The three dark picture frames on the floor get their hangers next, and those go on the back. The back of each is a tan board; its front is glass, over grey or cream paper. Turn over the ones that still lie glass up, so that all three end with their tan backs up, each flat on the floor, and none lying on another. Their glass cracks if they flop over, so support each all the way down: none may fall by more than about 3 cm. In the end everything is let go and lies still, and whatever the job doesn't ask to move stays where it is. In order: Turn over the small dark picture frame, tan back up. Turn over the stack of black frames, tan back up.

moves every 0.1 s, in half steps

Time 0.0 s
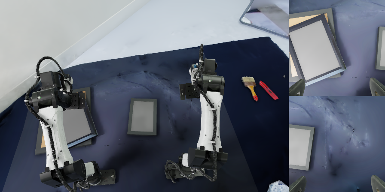C556 R556672370495588548600501507094 L418670357494587549600502509094

R481522508496502504460
R464546516491504509460
R451562525489508513475
R449566528489508511495
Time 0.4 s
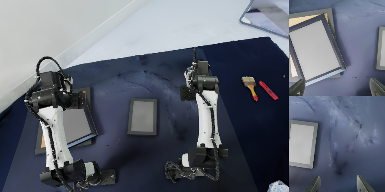C556 R550679371491591541600506507052 L418670357494587549600502509094

R449564528489510511500
R449566526487510509500
R465546522491510505500
R466548520491510505500
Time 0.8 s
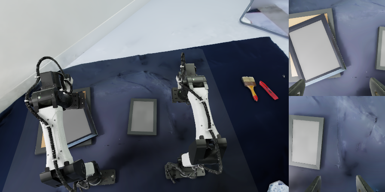C556 R541689373488594533599511505051 L418670357494587549600502509094

R462554520490510503500
R452568517486508502500
R464554516488508503500
R466554516488510501500
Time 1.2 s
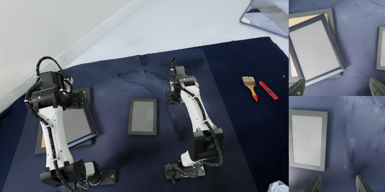C556 R535699374487596525599513503051 L418670357494587549600502509094

R462556516488510501500
R450570513484508500500
R463558510486508498500
R465558510486508496500
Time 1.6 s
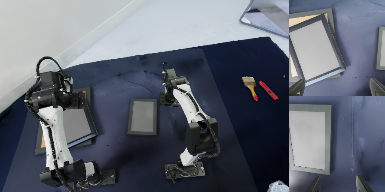C556 R528708375487598517599514500051 L418670357494587549600502509094

R462558512486508496500
R455568509483508494500
R465560504485508494500
R474552501485508494500
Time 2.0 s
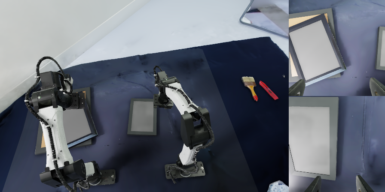C556 R521717376488599509599512498051 L418670357494587549600502509094

R480540500489506493500
R480540500489504493500
R480536500489504493500
R486528500493504493500
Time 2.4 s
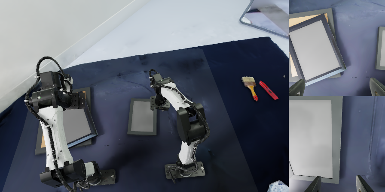C556 R517723375490599503599510496051 L418670357494587549600502509094

R490520503495504493500
R491514505496502496500
R492514503494502495500
R490514503494502495500
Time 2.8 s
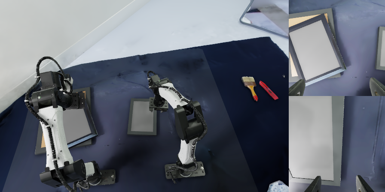C556 R516726375491600500600509495051 L418670357494587549600502509094

R487514505494502495500
R489506505
R493500507
R495494509
